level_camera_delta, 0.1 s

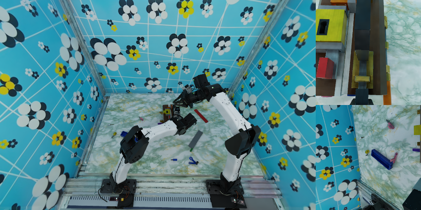R 100 581 506, -80 58 16, 57 82 -10, 16. L 111 756 479, -5 72 70, 100 2 4, 12. Camera 883, -1 77 64, 100 1 0

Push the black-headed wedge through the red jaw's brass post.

R500500500500500500501 L500500500500500500513
